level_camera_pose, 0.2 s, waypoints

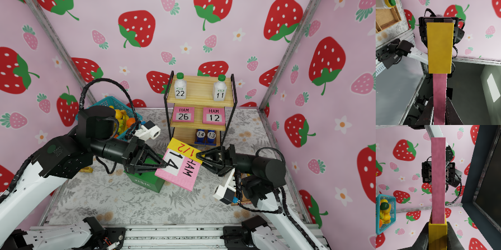R 30 404 212, -97 -24 2, 24 -97 -6, 17. L -69 382 177, 94 24 -23, 23 -97 -6, 12. Camera 791, 0 77 63, 100 0 0
R507601303403476502524403494017 L483596294594524477523403494012

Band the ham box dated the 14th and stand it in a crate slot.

R507601303403476502524403494000 L483596296594524476524403495000
